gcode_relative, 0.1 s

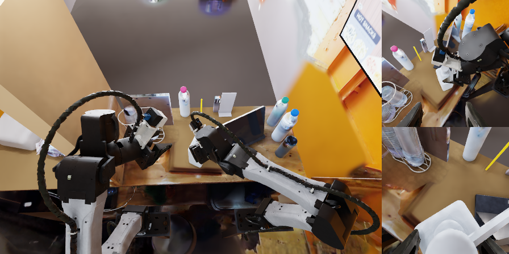R 256 4 169, 59 36 -73, 53 -85 1, 66. L 178 113 373, 50 -65 -57, -79 -61 0, 51. Camera -83 34 894, 49 0 -87, -3 -100 -2

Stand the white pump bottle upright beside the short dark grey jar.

T1 G91 G1 X-0.5 Y-0.5 Z0.0 A0.0 B0.0 C0.0 S65.0
T2 G91 G1 X0.0 Y0.0 Z0.0 A0.0 B0.0 C0.0 S51.8
